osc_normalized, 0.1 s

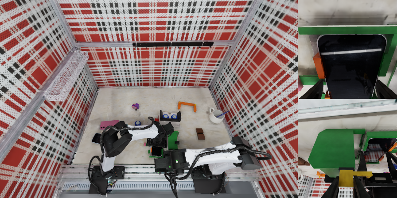R 81 -81 122, 50 -4 -87, 8 100 -1, 20. L 164 1 28, 1 0 -100, -9 -100 0, 83. Camera -122 51 885, 63 0 -77, 0 -100 0

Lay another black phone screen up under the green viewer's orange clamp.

[0.000, 0.000, 0.000, 0.000, 0.000, 0.000, 0.86, 0.001, 0.016, 0.066, -0.010, -0.013, -0.049, -0.70]
